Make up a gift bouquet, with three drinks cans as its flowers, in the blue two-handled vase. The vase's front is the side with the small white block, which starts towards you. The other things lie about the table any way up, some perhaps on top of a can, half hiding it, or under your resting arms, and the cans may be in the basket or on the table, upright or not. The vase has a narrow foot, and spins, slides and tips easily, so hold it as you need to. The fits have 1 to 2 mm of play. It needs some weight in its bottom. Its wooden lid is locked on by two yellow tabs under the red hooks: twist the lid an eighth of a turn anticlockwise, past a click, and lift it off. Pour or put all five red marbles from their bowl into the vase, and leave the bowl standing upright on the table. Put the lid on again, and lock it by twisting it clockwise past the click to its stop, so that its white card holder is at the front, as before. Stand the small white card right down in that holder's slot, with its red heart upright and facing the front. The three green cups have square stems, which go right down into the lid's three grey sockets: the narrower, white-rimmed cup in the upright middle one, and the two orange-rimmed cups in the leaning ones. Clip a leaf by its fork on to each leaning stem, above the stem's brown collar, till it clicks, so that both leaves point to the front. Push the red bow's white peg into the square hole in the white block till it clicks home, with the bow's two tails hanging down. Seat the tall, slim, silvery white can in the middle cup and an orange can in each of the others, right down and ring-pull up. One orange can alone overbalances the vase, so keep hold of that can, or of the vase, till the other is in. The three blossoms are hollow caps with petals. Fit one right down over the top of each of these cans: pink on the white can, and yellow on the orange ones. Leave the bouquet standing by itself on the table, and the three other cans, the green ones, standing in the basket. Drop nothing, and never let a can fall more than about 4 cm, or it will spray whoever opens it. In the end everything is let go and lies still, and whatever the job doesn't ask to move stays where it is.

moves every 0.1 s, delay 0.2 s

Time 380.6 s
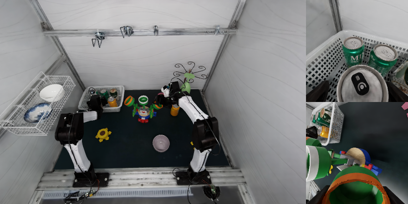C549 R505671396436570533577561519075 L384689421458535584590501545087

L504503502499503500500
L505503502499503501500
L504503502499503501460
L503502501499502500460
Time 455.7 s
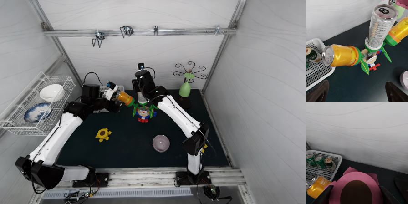C549 R479621400474536590596501527066 L447641376547558567582499443088

R495524502495500494490
R496522502495500495490
R497514500497500497490
R500507500
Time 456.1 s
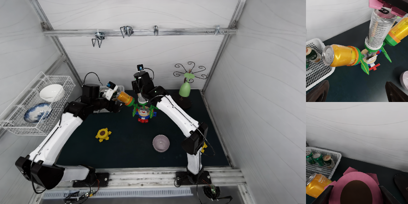C549 R478625401476540588596498527066 L447641376547558567582499443088

R500504500
R500505500
R500508500
R500507500
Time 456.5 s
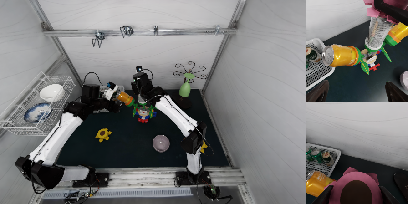C549 R478628401477542588596497527066 L447641376547558567582499443088

R501503500
R501498500503500503490
R502494500504500504490
R502491499504500505490
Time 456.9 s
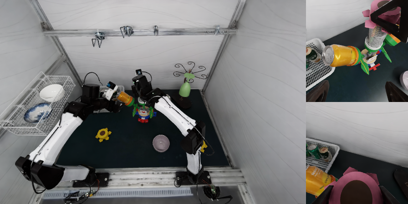C549 R478635401478546586596494527066 L447641376547558567582499443088

R504492498504500504490
R504494498503500503490
R503496498502500503490
R503497498
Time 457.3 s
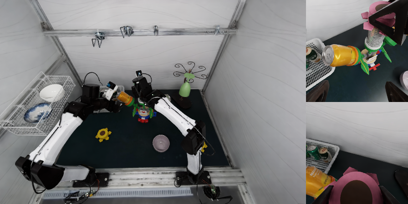C549 R478635401478543587596495527066 L447641376547558567582499443088

R503499498
R503500498
R502500498
R502500498
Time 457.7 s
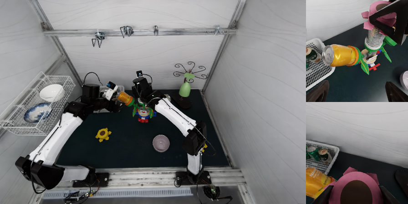C549 R478635401478542588596496526066 L447641376547558567582499443088

R502500498
R502500498
R502500498
R502500498
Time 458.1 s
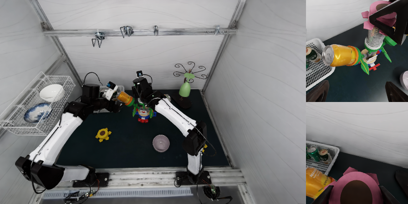C549 R478635401478542588596496526066 L447641376547558567582499443088

R502500498
hold
hold
hold
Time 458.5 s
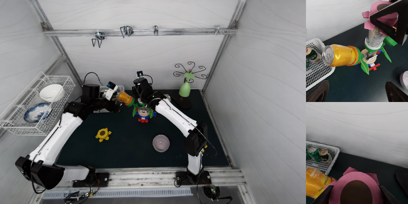C549 R478635401477541588596497526066 L447641376547558567582499443088

hold
hold
hold
R500500500500500499519
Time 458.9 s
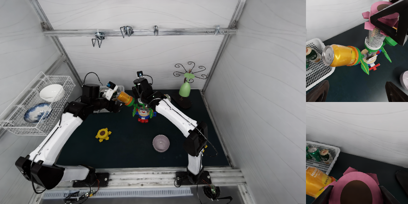C549 R478635401477542588596497527066 L447641376547558567582499443088

R500500500500500499519
R500500500500500499517
R501498501
R500497501
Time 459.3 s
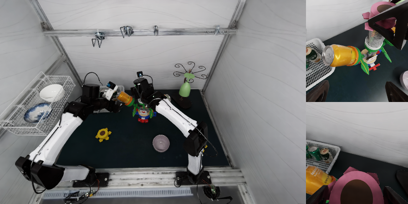C549 R478636400477543587596497527084 L447641376547558567582499443088

R500497501
R499497496
R499498491500500499500
R502495485
R504490479
R508487474
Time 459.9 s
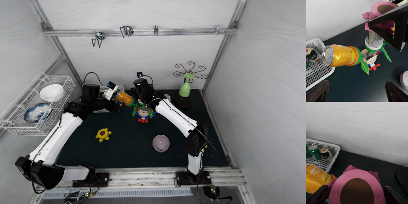C549 R478636399477544587596496528084 L447641376547558567582499443088

R512486471500502501500
R513490471496502502500
R512495471493502503500
R520500473488506506500
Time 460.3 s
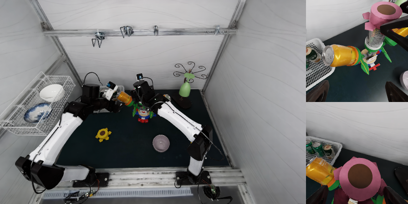C549 R480633391475544586596497529084 L447641376547558567582499443088

R527502473484509509500
R536511468479513511500
R542516463476516512500
R550523460473520512500
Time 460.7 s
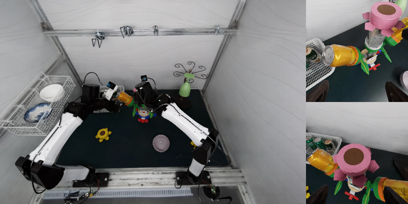C549 R486634383478554581597505523084 L447641376547558567582499443088

R556529460471523512500
R559539460470526511500
R561547460469528509500
R561552460469531508500
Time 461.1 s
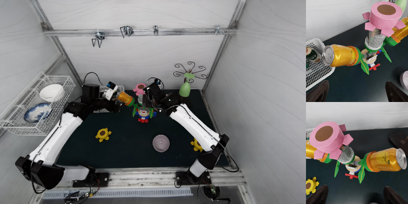C549 R502639373486570569598521499084 L447641376547558567582499443088

R561552461470534507500
R561552462472537507505
R560551463474539506505
R560552464477541506500
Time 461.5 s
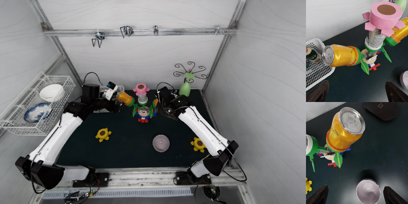C549 R523654363500587549589521461085 L447641376547558567582499443088

R558551466479543505500
R558552469482545504500
R557551472485546503500
R559551475489548501500
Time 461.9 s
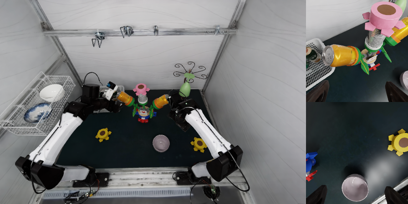C549 R544671354513596525562512422087 L447641376547558567582499443088

R559550480493549500500
R556546487498546499500
R553543491500543497500
R544538495501533496500
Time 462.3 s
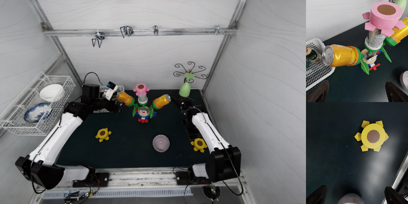C549 R564689346520598504515501401088 L447641376547558567582499443088

R538535496500526495500
R526529497498516495500
R518523496497509496500
R511516496497504496500
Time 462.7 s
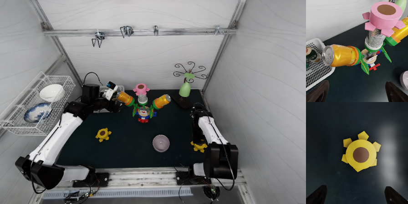C549 R576700344521598499484503401088 L447641376547558567582499443088

R509512493496502497500
R507508492495502497500
R506506492495501497500
R505505492494501497500
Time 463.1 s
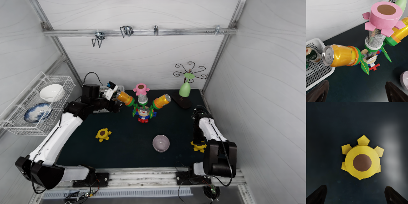C549 R578703345522598500481504402088 L447641376547558567582499443088

R505505491494501497500
R505505491494501497500
R505505491494501497500
R504504491494501498500
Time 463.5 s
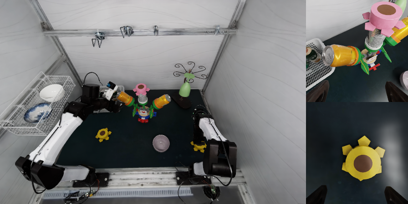C549 R578703345522597500481504402088 L447641376547558567582499443088

R503502492496500499500
R502501494497500499500
R501500495
R500499497
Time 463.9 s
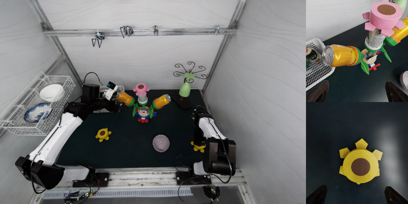C549 R579704344524597496480501402088 L447641376547558567582499443088

hold
hold
hold
hold
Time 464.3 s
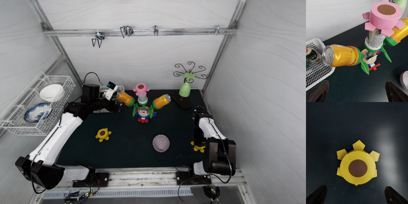C549 R579704343525597495480500402088 L447641376547558567582499443088

hold
R500502502
R501505503502500500500
R503511503
R506516503
R507517504
R506517504
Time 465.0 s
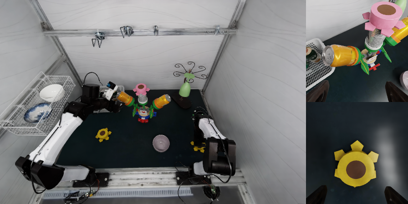C549 R580707341525597494479499402088 L447641376547558567582499443088

R504513505502499500500
R503510505
R502506506
R502504506
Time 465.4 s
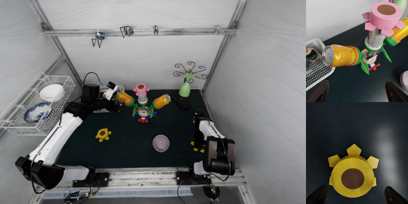C549 R581711341524597494479499402088 L447641376547558567582499443088

R501502506
R501502505
R501502505
R501503505
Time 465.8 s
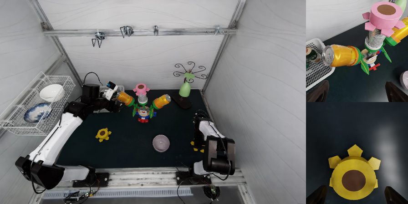C549 R581711341525597494479500402088 L447641376547558567582499443088

R502505505
R502506505
R503509503
R503511503
